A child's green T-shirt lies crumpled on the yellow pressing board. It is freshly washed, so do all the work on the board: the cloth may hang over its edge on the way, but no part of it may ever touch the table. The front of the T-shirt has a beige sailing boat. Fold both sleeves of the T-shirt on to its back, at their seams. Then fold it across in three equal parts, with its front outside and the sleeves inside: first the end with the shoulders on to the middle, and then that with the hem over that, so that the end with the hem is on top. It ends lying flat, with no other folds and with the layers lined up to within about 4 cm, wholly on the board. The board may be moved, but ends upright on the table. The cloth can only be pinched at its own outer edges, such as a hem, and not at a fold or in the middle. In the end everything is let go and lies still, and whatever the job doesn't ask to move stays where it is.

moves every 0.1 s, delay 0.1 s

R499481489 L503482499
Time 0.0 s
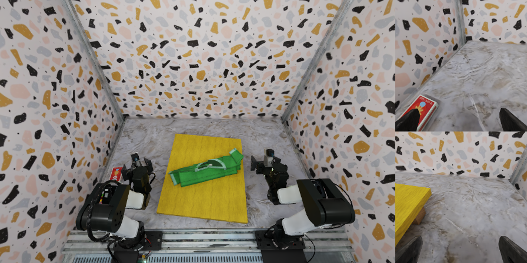C549 R592696376498525597600495504095 L426697367452524584588511547095

R497462478 L506463497
R494451472500498499500 L511451497500503500500
R492461470495495499500 L514453498497506501500
R488491477485490496460 L520479495488513502460
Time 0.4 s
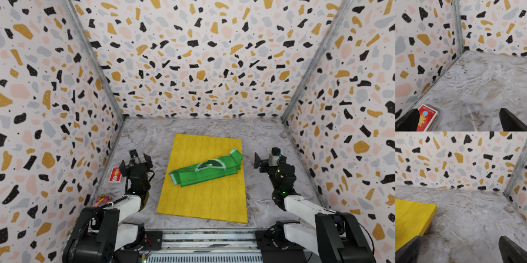C549 R592679370497515599600495504095 L428682367454519587589508545095

R484505483481485494460 L527498493482521504460
R479511487481479492460 L535506494480530506460
R477510489483476492476 L541506495480535506476
R474505489485473492487 L545504496481539506486
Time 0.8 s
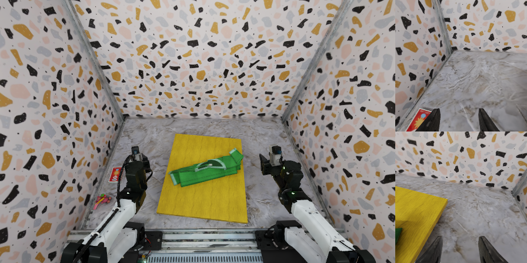C549 R588676366485529595598492518039 L436678365471528592596514526040

R472500489487471492500 L546502495483541506500
R471499489488470492500 L547500493484542505500
R471500488488470493500 L549498491485543505500
R471500487489470493500 L550496491486544504500
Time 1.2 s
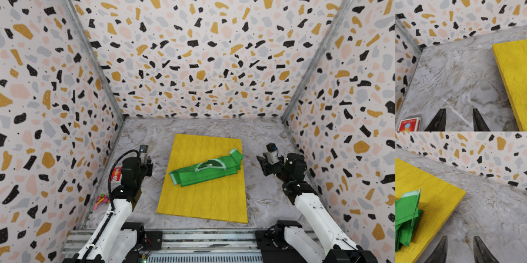C549 R582676364465542584590490543032 L447679364503543590597519488032

R472499486489470493500 L550497490486544504500
R473497485489470493500 L549498488486543504500
R474497485489470494500 L548496485486543503500
R474497483489470494500 L547494484487543503500
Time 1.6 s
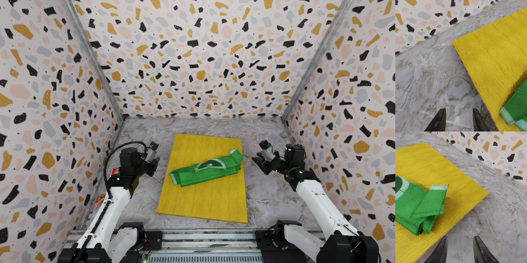C549 R575675363448554566574490566032 L460678362535557574584516448032

R474498482489470494500 L547494483487543502500
R473498480489470494500 L546496481487543502500
R472498479488469495500 L547496479487544502500
R473498478487469495500 L545495477487543501500
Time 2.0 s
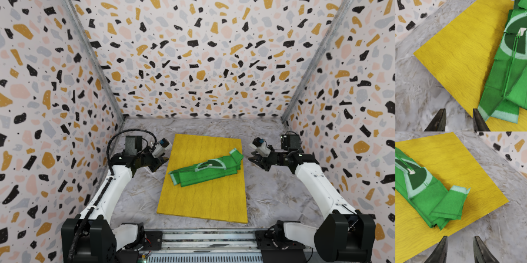C549 R569674362438564545554492584032 L472677361556568547557509419032

R475498477487470495500 L544494476486543501500
R482498478490478497500 L530495477490531500500
R488498479493486500500 L517495479493519498500
R493498483495492501500 L507496480496510497500
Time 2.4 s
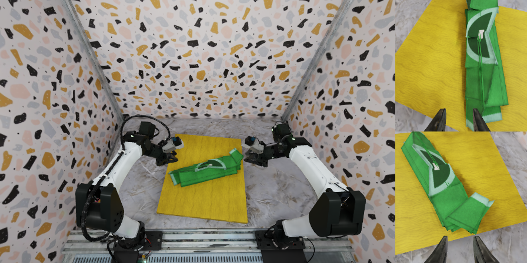C549 R563674360434571524532498595032 L483677360566574517525501403032

R494497488496495502500 L505494487497506497500
R494495492497496503500 L505492491499504497500
R494495493498497503500 L505492493499503497500
R494495495498497503500 L504492496500502497500
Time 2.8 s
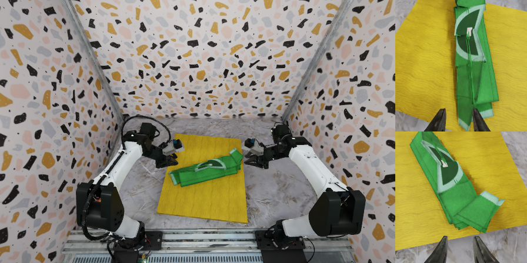C549 R563674357434572520528500596032 L483677356566574512520497402032

R496498497 L503493498
R498498499 L502496499
L501498499
hold
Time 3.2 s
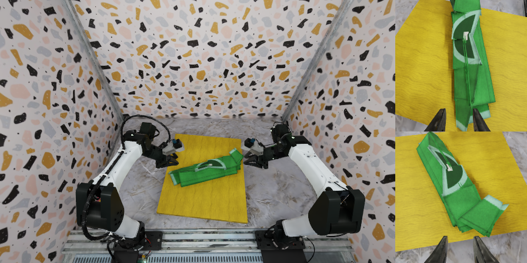C549 R562673356432571517526502597032 L484676355568572510518497402032

hold
hold
R490502499498492499500 L508502499488503492500
R479504497494483498500 L517506497476507483500
R469506494491476497500 L524511496466509476500
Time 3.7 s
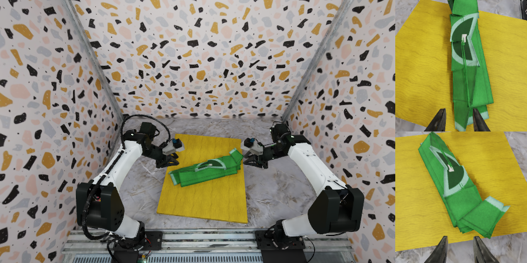C549 R560673356431571513522503597032 L486674355571570507516493402032

R466508488489473497500 L527517492459509473500
R465508483488471497500 L529514487457508471500
R465507481488470497500 L531507487458506469500
R478505482490479497500 L521501489470503477500
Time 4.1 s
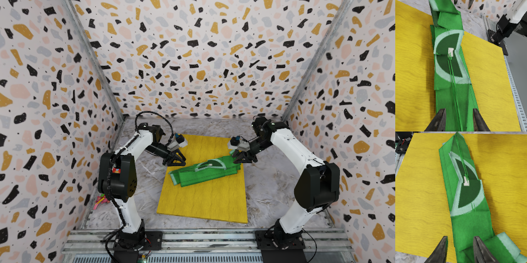C549 R547675357433573488494511599032 L494681356585547477501455411032

R492503483493489498500 L513495490481501485500
R504500485495496498500 L504490493491499492500
R505499490497499499500 L501492496494499496500
R504499493 L500497497494499498500
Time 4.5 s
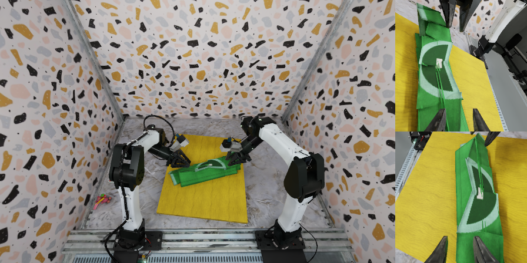C549 R542676355437573475480516597032 L498681354590529468491441420032

R504499494 L499500497495499500500
R504499495 L499501498495500500500
R503499496 L499503499496500501500
R503499497 L499503499497500501500
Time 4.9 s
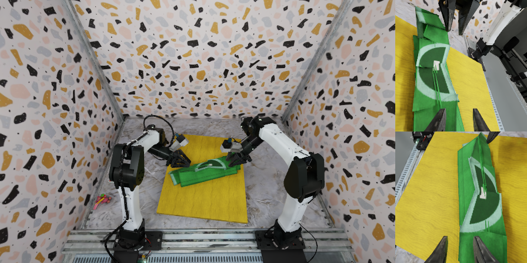C549 R543676354437573473479517596032 L499679353591527468490439421032

R502500498 L499504500
R501500498 L499504501
R501499499 L500504500
L500503500
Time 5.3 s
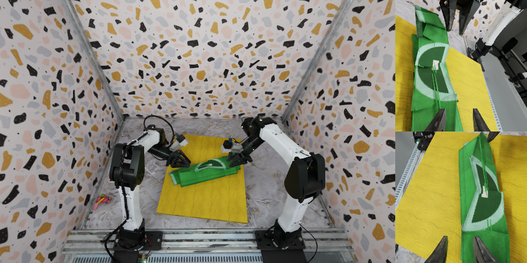C549 R543676353437573473480518596032 L499680353591527467490438422032

hold
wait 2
R501505501 L500505498
R501510501 L500509497500501500500
R502514501 L500513496500502499500
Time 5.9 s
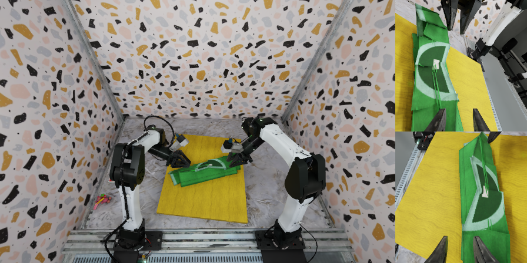C549 R543677353437573473480519596032 L499680353591526467490437423032

R501514503 L500515495
R501512505 L501514494500503499500
R500508506 L501509495
R500507506 L501508496
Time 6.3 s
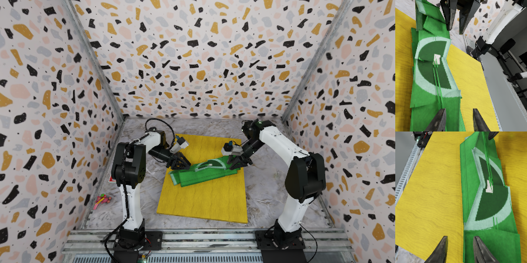C549 R544681352437573472480520596032 L498684352591525466490436424032

R500508505 L501508495
R501511504 L501509494501503499500
R501511504 L502510494501503499500
R500508504 L502509495
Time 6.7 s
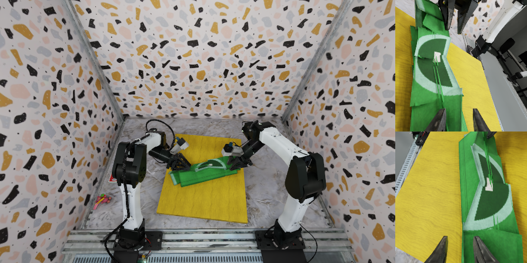C549 R545683352437573472480520596032 L498685352590525465489436424032

R499505504 L502505494
R499503504 L501503495
R499503504 L501503495
R499503503 L501502495
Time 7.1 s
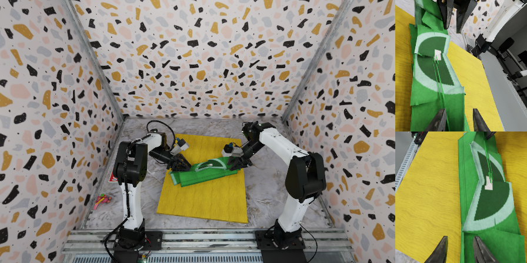C549 R545684353437573473480519596032 L499686352590525465488436424032

R499502503 L501502495
R500502502 L501502496
R500502501 L501501498
hold
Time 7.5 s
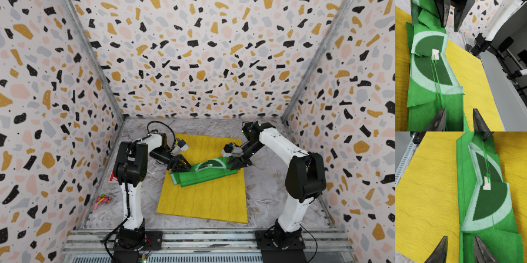C549 R545684353437573474480517596032 L499687351590524464487436424032

hold
hold
hold
hold
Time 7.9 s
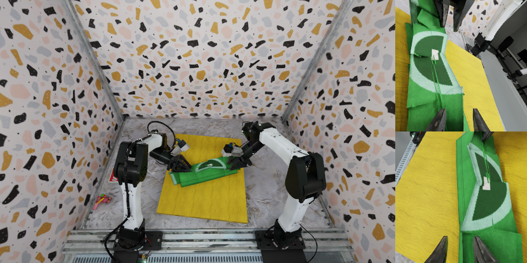C549 R545684353437573474480517596032 L499687351590524464487437424032

hold
hold
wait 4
R500501500499500500482 L499500500500500500482
R500501500499500500482 L499500500500500500482
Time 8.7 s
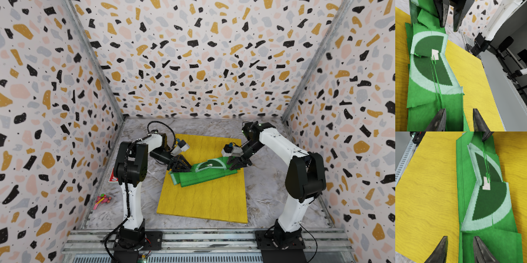C549 R545684353437573474480517596027 L499687351590524464487437424028

R500501500499500500490 L499500499500500500490
L499500500
L500500500
hold
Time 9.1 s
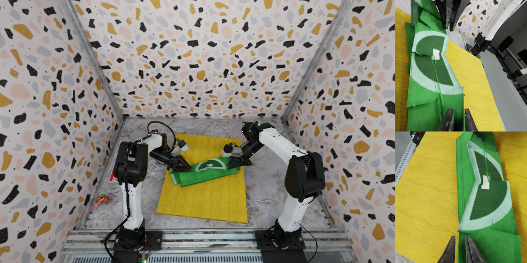C549 R545684353437573473480518596013 L499687351590525464486437424014

R500499500500500500486 L500500500500500500486
R500499500500500500486 L500500500500500500486
R500499500500500500490 L500500500500500500489
R500499500500500500490 L500500500500500500489
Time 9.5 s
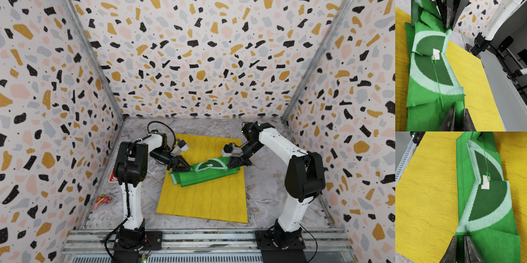C549 R545684353437573473480518596010 L499687351590525464486437424011

R500499500500500500490 L500500500500500500489
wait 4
R499481499504500504490 L498482502507499499490
R498464497507501508490 L497464505514498499490
R496446493509502512490 L495445504522498498490
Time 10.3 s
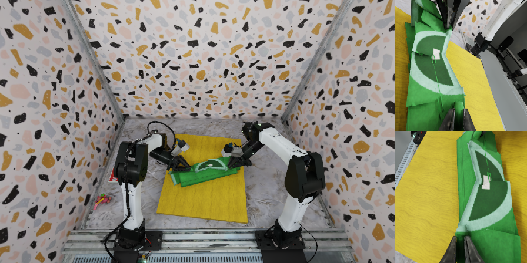C549 R545684353437573473480518596010 L499686351590525464486437423011

R495432488510503515490 L494430503527497498490
R492422479508504517490 L492424498529496498490
R491420472505505518490 L490425491528495499490
R491422466502507519490 L489428484527495499490
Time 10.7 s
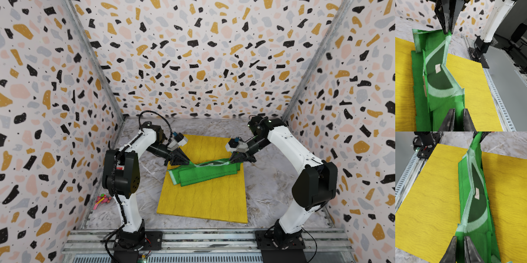C549 R544666351428567482481506598010 L498668350591531472486460409011

R491422464500508519490 L488429481527495499490
R491425462502508517490 L488430475528494499490
R490427461505508516490 L488431469527493498490
R490431459507508515490 L488432463527493498490
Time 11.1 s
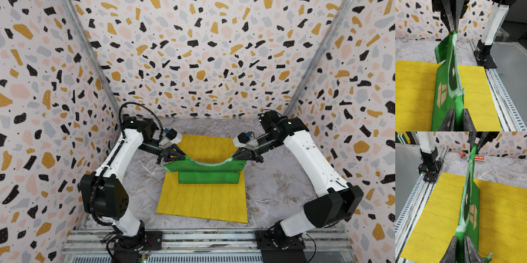C549 R543645341418556491488499599010 L495647342592536485489488401011

R489432459509508514490 L488432462528493498490
R489435461512507513490 L489435463527493498490
R490437463515506512490 L489439462524493497490
R492442465518505509490 L490443461521492497490
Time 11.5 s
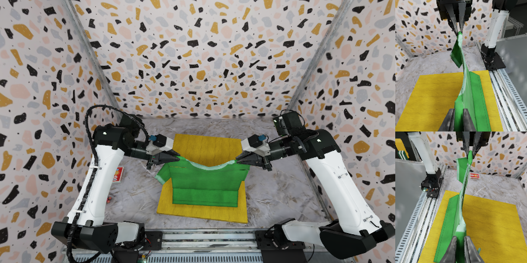C549 R540626326412547500494488599010 L491627329593537501494517402011

R495445466520505507490 L491446461519491497490
R496446468522505507490 L493446460518491498490
R497448469523505507490 L493446460518491498490
R498450473520506507490 L494450463515492497490
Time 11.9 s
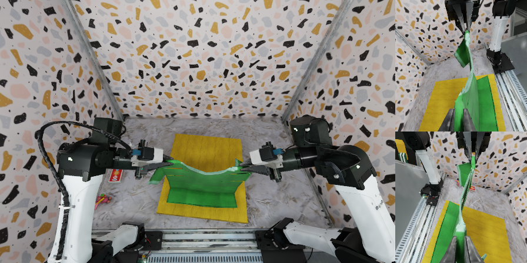C549 R538611311410542505492470595010 L488611316593534515501537407011

R499452477517508507490 L494456466512492497490
R500457484511510506490 L495463468508493498490
R501461488506511506490 L496467471506494498490
R501466494502512505490 L496471475504495498490
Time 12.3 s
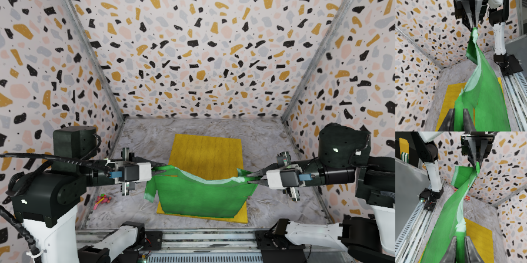C549 R538598296407537508489454588010 L487598304593529524507550414011

R498472497500511504490 L496472478503496498490
R499474501499511504490 L496473484502496498490
R502475504498510505490 L497475492501496498490
R504474507498509507490 L497478501500494497490
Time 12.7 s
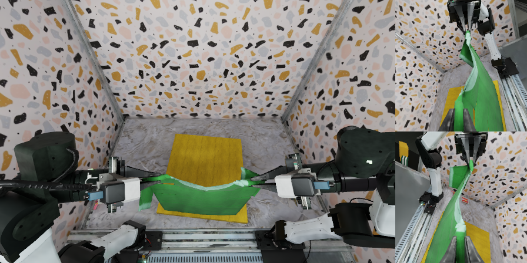C549 R536590292408537510491453588010 L486591294593528523505553416011

R505474506498507507490 L498479505501494497490
R504480504498505506490 L498483506501494497490
R504484502499503506490 L498487504502495497490
R501493502499503504490 L497492503501495497490
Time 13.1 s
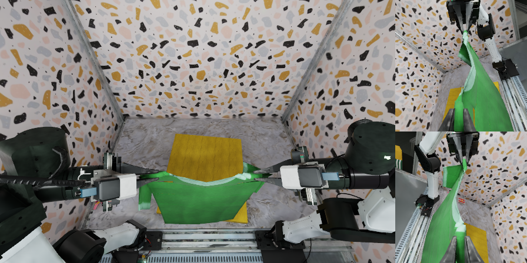C549 R536586293408536514495454588010 L486587294593528524506553415011

R501491502499502505490 L497492501501496497490
R501487502499502507490 L498491500502497497490
R502485502500502508490 L498490498503498496490
R501485501500502508490 L498491499503498497490
